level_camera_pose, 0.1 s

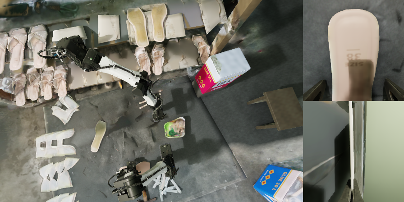R -384 658 487, -42 31 85, -6 -95 32, 3. L -155 1280 -240, -14 99 -2, -13 0 99, 94. Camera 1294, 0 97 24, 100 0 0
R404665372458531585494405532003 L461820190486599498487500599094

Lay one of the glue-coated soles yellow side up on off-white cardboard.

R403665372457531585495405532000 L460821190484599499487499599094
